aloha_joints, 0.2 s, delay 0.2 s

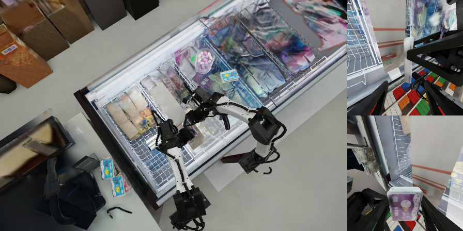R joints 13 113 75 -41 -44 21, 354 -28 491, -2 71 -70, -7 -70 -71, 60. L joints -19 102 73 -51 37 -23, 302 17 523, -7 -61 -79, 2 -79 61, 71. Camera 229 166 1620, 18 -14 -97, -60 -80 0
[-0.339, 1.787, 1.271, -0.882, 0.638, -0.394, 0.76, 0.223, 1.966, 1.310, -0.721, -0.774, 0.366, 0.64]

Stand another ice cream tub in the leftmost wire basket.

[-0.368, 1.791, 1.242, -0.747, 0.638, -0.466, 0.77, 0.222, 1.956, 1.325, -0.690, -0.827, 0.346, 0.60]
